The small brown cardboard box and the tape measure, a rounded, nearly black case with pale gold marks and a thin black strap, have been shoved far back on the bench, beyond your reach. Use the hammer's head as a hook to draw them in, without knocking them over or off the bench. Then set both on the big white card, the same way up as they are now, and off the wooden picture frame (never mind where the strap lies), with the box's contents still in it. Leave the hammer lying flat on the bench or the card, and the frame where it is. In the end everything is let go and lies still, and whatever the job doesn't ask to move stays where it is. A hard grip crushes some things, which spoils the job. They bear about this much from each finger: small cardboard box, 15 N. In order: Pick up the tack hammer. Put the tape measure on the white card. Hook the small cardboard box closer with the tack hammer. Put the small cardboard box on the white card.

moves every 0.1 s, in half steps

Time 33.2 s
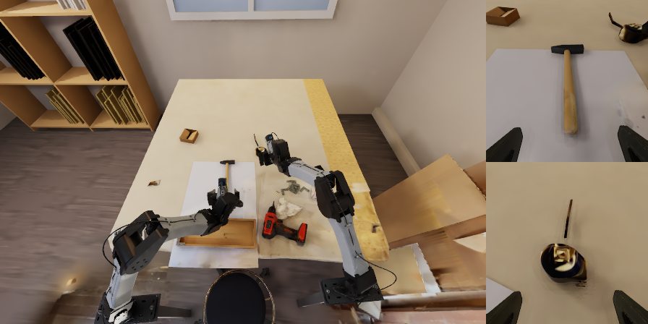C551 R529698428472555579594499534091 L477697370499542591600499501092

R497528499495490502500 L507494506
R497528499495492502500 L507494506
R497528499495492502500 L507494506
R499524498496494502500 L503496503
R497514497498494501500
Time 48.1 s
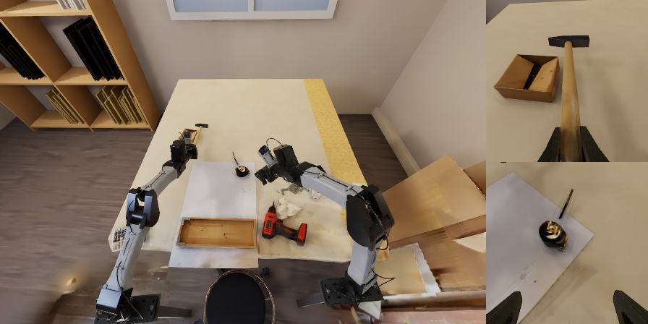C551 R521681388453569556576499565091 L429702444512539591599501487020

R499492503 L503544492492500501490
R497494503 L499512498
R498496501 L498494501
L498494501
L498494501
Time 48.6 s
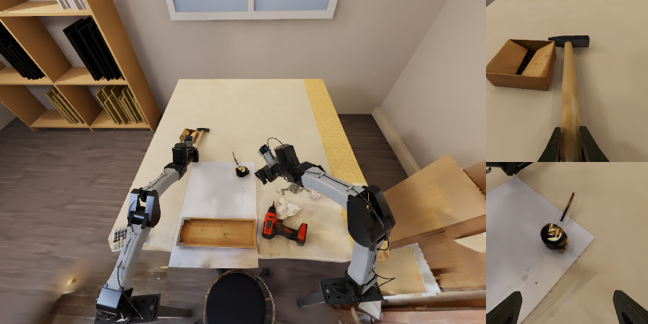C551 R521680388452567556576500565091 L429706444512541590599501486020

L498494501
L498494501
L498494501
L498494501
L498494501
L498494501
L498494501
L500494500
L500494500
L500494500
L500494500
L500494500
L500494500
L484496503502498499490
L469496505502496499490
L461498506500494500490
L458496508502494499490
L454492494497484499490
L458492479495476498490
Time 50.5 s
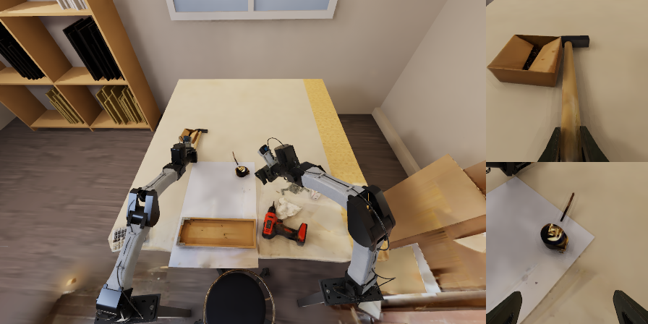C551 R521680388452567556576500565091 L426707443510543590599501488020

L463484471495464498490
L459478468493454499490
L460482474496444500490
L460484478497438499490
L457488482500436500490
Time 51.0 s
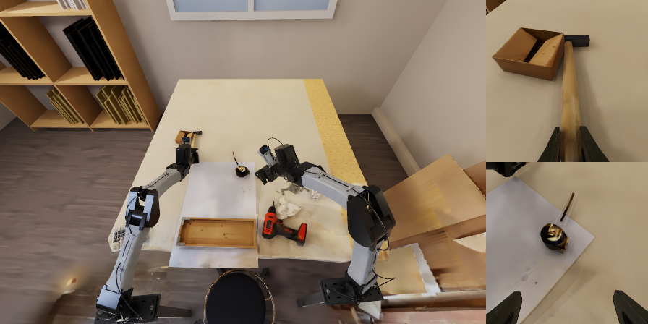C551 R521680388452567556576500565091 L426706438492547588600500509020

L453488484502432499490
L446492476504436500490
L438500469507442501490
L431512454505456502490
L428514438502468504490
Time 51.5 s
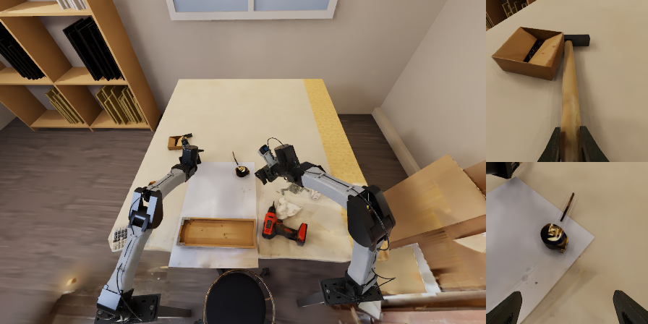C551 R521680388452567556576500565091 L422706432470547583594499534020

L433492433502476504490
L437486436500480504490
L441488447502484504490
L450488466502486504490
L450486472502486504490
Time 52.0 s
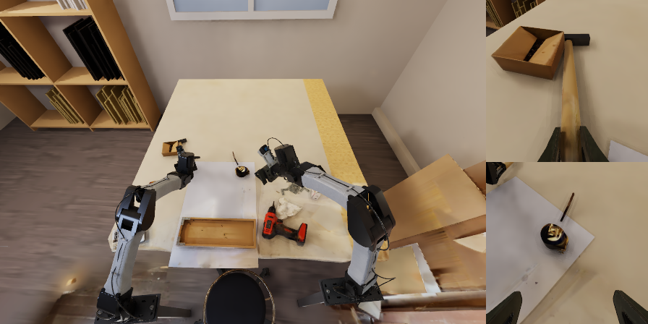C551 R521680388452567556576500565091 L418706422467547582593500537020

L450486472502486504490
L450486472502486504490
L453486473502486504490
L454486476502486504490
L454486476502488504490
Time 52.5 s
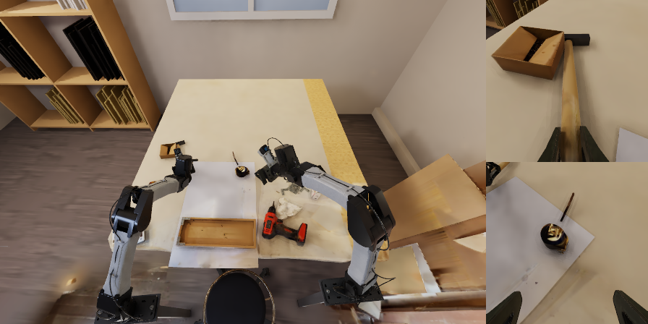C551 R521680388452567556576500565091 L416706418467547582593500538020

L454486476502488504490
L454486481502488504490
L459484486501488502490
L461486491502488504490
L464484492502488504490
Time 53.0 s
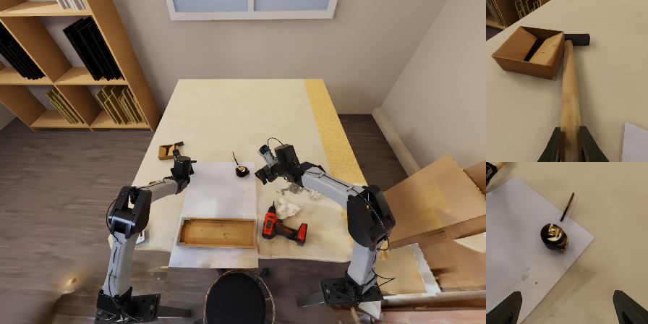C551 R521680388452567556576500565091 L415706416466547582592500538020

L464486492502488504490
L464486492502488504490
L467486495502488504490
L474488496502490504490
L486488498503494501490
